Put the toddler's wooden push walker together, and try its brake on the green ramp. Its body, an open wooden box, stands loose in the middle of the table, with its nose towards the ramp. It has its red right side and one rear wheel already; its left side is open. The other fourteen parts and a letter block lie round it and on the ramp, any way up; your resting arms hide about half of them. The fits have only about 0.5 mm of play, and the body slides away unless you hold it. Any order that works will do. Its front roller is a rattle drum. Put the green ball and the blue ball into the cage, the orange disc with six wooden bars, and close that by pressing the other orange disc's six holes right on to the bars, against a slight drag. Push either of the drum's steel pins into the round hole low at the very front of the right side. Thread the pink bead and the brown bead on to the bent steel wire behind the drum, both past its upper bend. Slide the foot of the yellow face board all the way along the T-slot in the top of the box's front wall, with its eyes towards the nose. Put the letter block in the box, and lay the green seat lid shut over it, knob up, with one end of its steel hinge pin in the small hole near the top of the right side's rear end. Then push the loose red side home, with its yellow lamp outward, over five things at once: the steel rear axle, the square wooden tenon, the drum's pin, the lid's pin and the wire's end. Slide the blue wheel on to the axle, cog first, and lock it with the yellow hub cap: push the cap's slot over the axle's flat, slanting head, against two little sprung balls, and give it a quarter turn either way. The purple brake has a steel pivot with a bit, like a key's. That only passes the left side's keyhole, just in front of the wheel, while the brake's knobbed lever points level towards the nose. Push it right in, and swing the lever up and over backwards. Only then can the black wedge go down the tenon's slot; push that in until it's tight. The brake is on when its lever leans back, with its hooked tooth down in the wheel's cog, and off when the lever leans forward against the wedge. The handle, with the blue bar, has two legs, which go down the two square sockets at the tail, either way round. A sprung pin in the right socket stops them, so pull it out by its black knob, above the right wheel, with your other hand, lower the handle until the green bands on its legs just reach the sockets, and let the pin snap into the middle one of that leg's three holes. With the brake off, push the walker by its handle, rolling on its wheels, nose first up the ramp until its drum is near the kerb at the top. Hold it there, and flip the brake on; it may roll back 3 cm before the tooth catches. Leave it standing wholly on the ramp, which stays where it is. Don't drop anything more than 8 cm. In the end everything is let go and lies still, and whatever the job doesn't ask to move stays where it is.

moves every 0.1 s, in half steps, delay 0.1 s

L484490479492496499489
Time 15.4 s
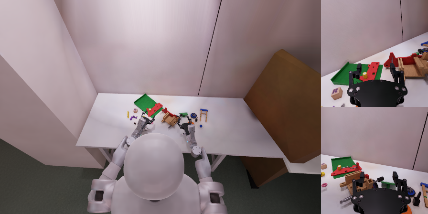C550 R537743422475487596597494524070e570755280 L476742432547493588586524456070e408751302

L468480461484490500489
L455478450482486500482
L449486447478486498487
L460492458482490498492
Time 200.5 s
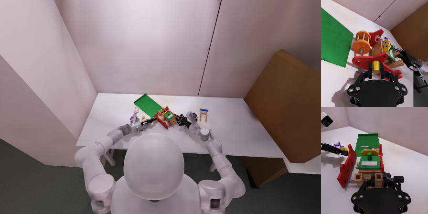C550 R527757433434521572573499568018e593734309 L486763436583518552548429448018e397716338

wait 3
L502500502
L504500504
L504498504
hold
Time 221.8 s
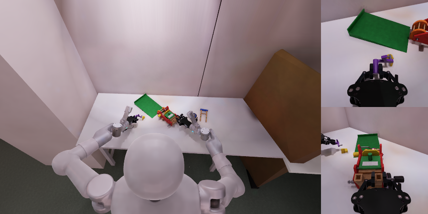C550 R528757433434521572574502568018e593734309 L445763440534551579592500460013e379702327

L577476488502518498490
L577480486502518500490e515510515
L577482486502518500490e518512516
L579488486502518498490
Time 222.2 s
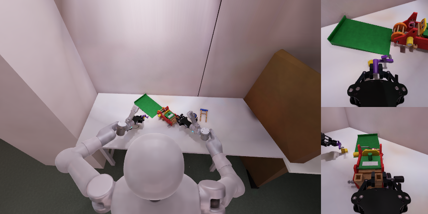C550 R528757433434521572574502568018e593734309 L459760437543551574586501449013e381702330

L577492486502518498490
L577496486500518498490
L573500489500516500490
L573498489502516500490
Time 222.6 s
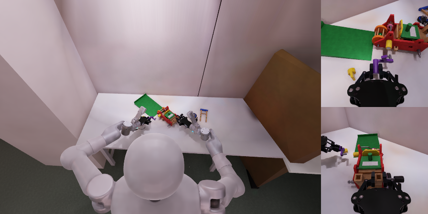C550 R528757433434521572574502568018e593734309 L474760433553551568579500439013e386704334

L567502489502516500490
L556504493502514500490
L546502496502512500490
L536500496500510500490
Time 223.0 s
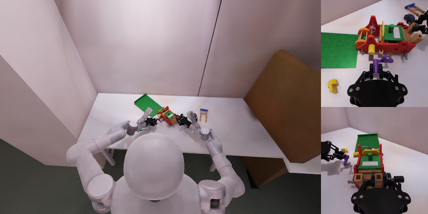C550 R528757433434521572574502568018e593734309 L487762431560551562572501431013e391705338

L530498499500508498490e515512507
L516496502e508512503
L512502503
L511504507
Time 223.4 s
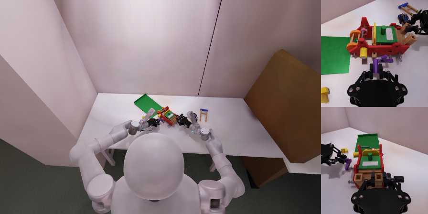C550 R528757433434521572574502568018e593734309 L491763430563551559569500427013e394707340

L515502509
L513504509502502500490
L513504507
L513504507
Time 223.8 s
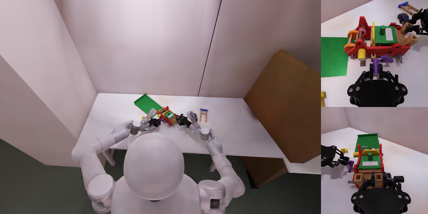C550 R528757433434521572574502568018e593734309 L493765431563551559568500427013e396708341

L509500505
L504496504
L500494504
L502494502
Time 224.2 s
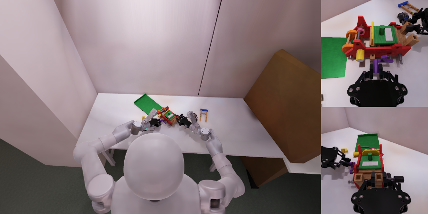C550 R528757433434521572574502568018e593734309 L495766431563551559568500427013e397708341

L502494502
L500494504
L502494502
L502496502
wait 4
L500498502502502500490
hold
hold
hold
L502500502
L506500503
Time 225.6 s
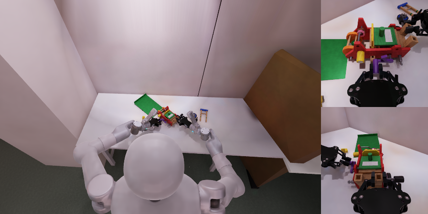C550 R528757433434521572574502568018e593734309 L495765432564550559568501426013e397708342

L507500505
L507500505
L507500505
L507500505
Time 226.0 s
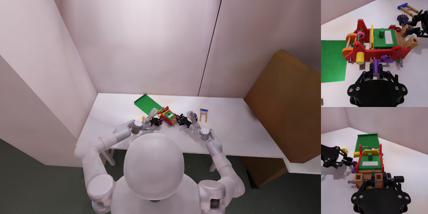C550 R528757433434521572574502568018e593734309 L496765433564550559568501426013e398708342

L507500507
L507500509
L509500509
L509500509
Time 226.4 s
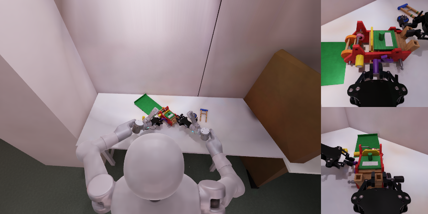C550 R528757433434521572574502568018e593734309 L498765434564550559567501426013e400709343

L507500509
L507500507
L504500504
L500498502
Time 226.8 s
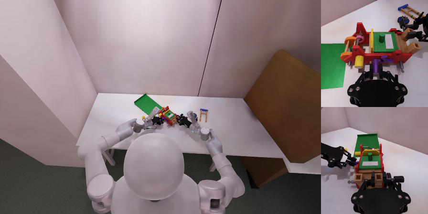C550 R528757433434521572574502567018e593734309 L499765435564550559567501426013e402709344

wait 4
L500496500506500503490
L500494500513500509490
L500492498515500513490
L500492498513500513490
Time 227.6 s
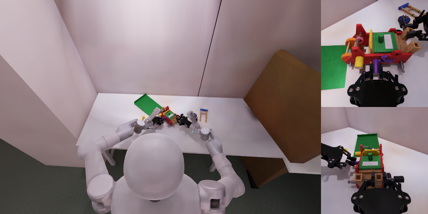C550 R528757433434521572574502567018e593734309 L499765435562549561567508426013e402708344

L500492498513500513490
L500492500515500513490
L502492498515500513490
L502492498514500515490
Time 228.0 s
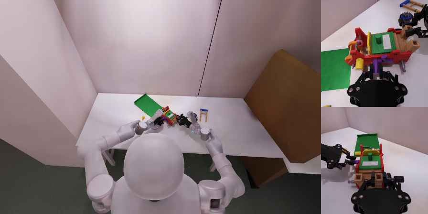C550 R528757433434521572574502568018e593734309 L499763435557548566566521428013e402707345

L504490498518500518490
L504490498524500520490
L506488495526500522490
L505488493526500524490
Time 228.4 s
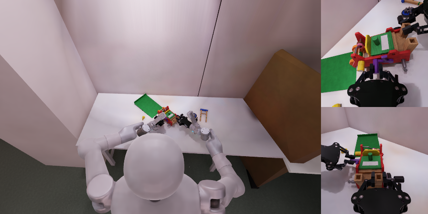C550 R528757433434521572574502568019e593734309 L500761435550546573562540432013e403706346

L505488493527500526490
L507490493527500526490
L507490493529502525490
L509490493529502525490
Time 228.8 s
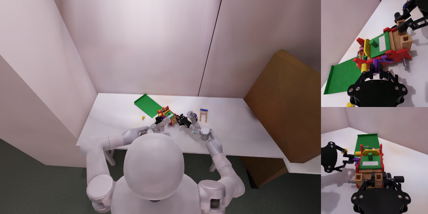C550 R528757433434521572574502568019e593734309 L501759433543539582552563443013e406705347

L509492491527500526490
L509492491527500526490e520512504
L509494491526500524490e520516504
L509496489528500523490
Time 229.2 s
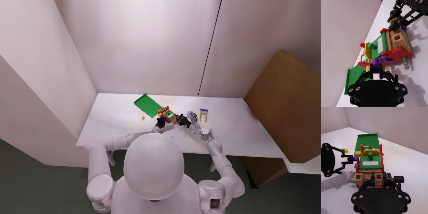C550 R528757433434521572574502568019e593734309 L502758432536529588538582457013e410706349

L511496491529500525490
L511496491527500526490
L511498491526500524490
L511498491528502523490
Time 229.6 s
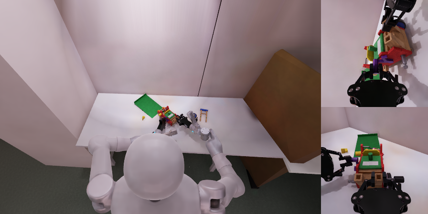C550 R528757433434521572574502568019e593734309 L504757430532517593522594475013e416708350

L511500489529502525490
L511500489529500525490
L511500489529500525490
L511502491527500526490
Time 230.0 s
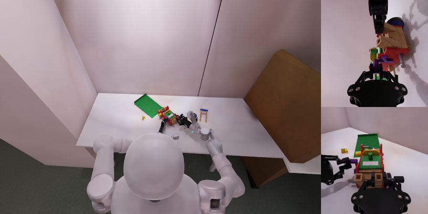C550 R528757433433521572574502568019e593734309 L506756428530504595504600495013e421711350

L509502491522500520490
L507502493520500516490
L504502496511502509490
hold
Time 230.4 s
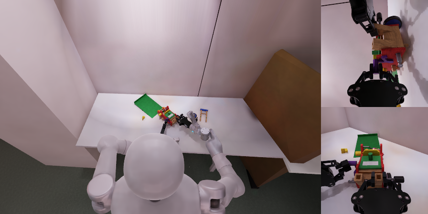C550 R528757433434521572574502568019e593734309 L507757426530494595491599510013e426713350

hold
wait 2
L502500500500500500514
L500500500500500500509
L500500500500500500506
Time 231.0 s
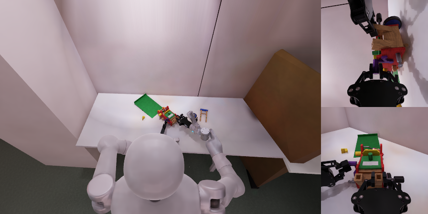C550 R528757433433521572574502568019e593734309 L507756426531493595490599511018e426713350

hold
hold
hold
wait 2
R500500498502500498490 L491502475
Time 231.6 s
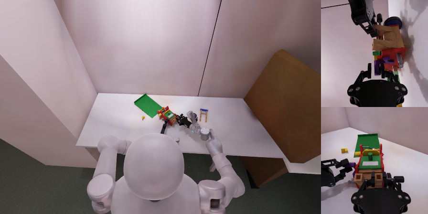C550 R528757433433521572573502568019e593734309 L507756426531493595490599511021e426713350

L483504447
R500500498504500498490 L482506456487502491500
R502502498506502495490 L484504475478506482500
R502502498504502498514 L483492492474508478500
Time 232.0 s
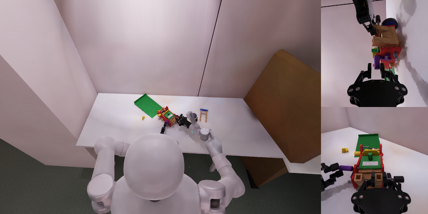C550 R527757433433521572573500568018e593734309 L505757419532497595494600505021e420713349

R504500500502500498513 L482490498472508477500
R522494482502500500511 L482484500474506476500
R543488464 L480486500474506476500
R563494470494512497500 L482488500471508475500
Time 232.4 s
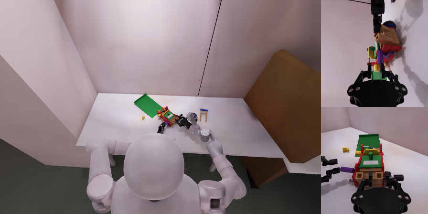C550 R529756430433520572573499568030e595734306 L502756418538510592511598484021e411708348

R571500485487522493500 L480488502472508477500
R574500497487526491500 L480486500474506478500
R578504500487528491500 L482484500476506478500
R557500503491522495500 L488488501485504485500
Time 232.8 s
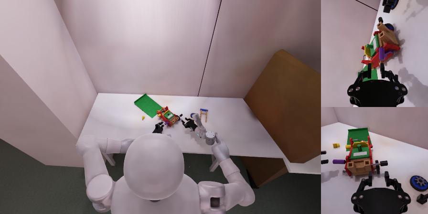C550 R544757427448530580584501554031e602731299 L499755417547523585527588461021e400702345

R557500503489522495495 L486490501485504485500
R569502503485526493495 L488492497478506482500
R561500504491520493500 L484490502483504486500
R559500502491522493500 L486488501483504486500e470498479
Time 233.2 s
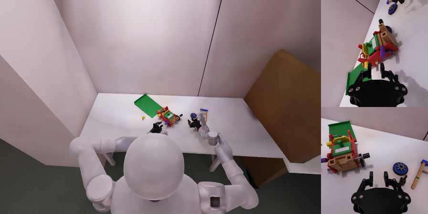C550 R554758428460538584591502542027e604729296 L496754417552528581534580450021e395699343

R571504503485528493500 L486490497478506480500e465498475
R555498503489520495500 L484494500484502483500
R545496504493518495500 L484496500483504486500
R549496503491520493500 L487492495474508480500
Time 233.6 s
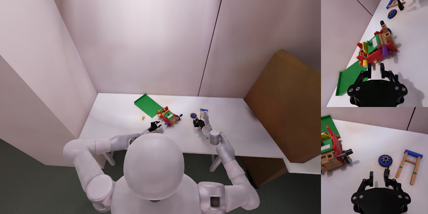C550 R566759428475547585596502527026e605728295 L494753416559533574540568438021e389698339

R530494503496512496500 L476486504472506477505
R509490505e494508501 L474486505474506476505
R502494504e494508501 L474488505474506476500
L476488504472506477500
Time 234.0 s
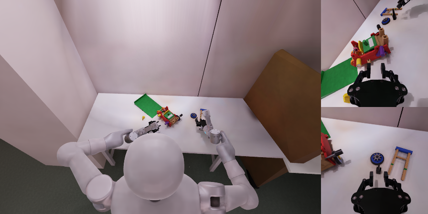C550 R570759428482550585598500521026e604729295 L492751414569536563545545423025e384696334

R504498502 L476488504474504478500
R504498502 L476488502474506478500
R504498502 L478490500472506477500
R504498502 L476492504472506477500
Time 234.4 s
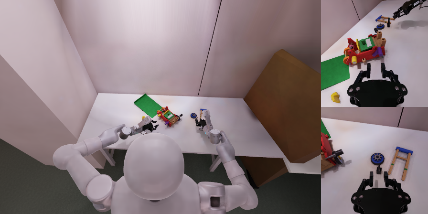C550 R570759428482550585598500521026e604729295 L488749414578536551547520414025e381696331

L478494502472506477500
L476494502472506477500
L478494500472506479500
L478494502474506478500
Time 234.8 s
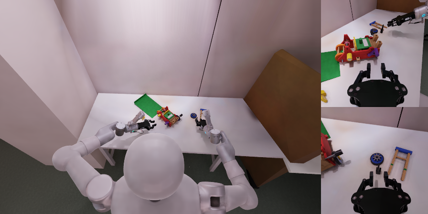C550 R571759428482550585598500520026e604729295 L484747413587531539543493410025e380697330

L480494500472506477500e504522500
L480496500470506477500e506524501
L482496498470506477500
L484498498472508479500
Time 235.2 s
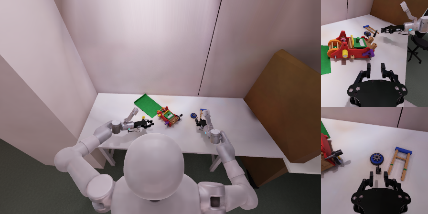C550 R571759428482550585598500520026e604729295 L480744412593522528535467412025e381700330

L484498498472508477500
L484496500472506477500
L484498500470506479500
L484496500470508477500
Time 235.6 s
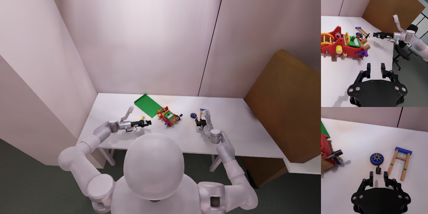C550 R571759428482550585598500520026e604729295 L476742412598509518520441422025e384704333

L486496499472508477500
L488500499474506480500
L492502499483504488500
L492500499483504488500
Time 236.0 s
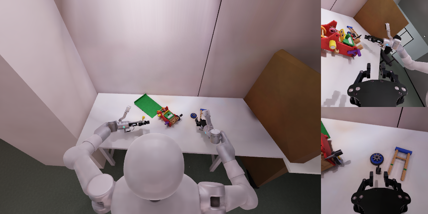C550 R571759428482550585598500520026e604729295 L474741411599499513508428432025e388707335

L490496499478506482500
L492500499483504486500
L494502499485504487500e514526501
L494498499483506486500e516526500
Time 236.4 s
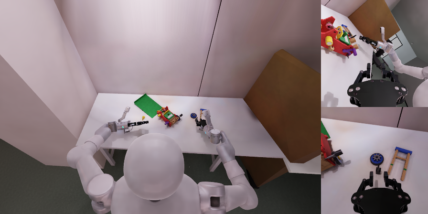C550 R571759428482550585598500520026e604729295 L472740411599490510498419441025e390710336

L496500500489502491500
hold
hold
hold
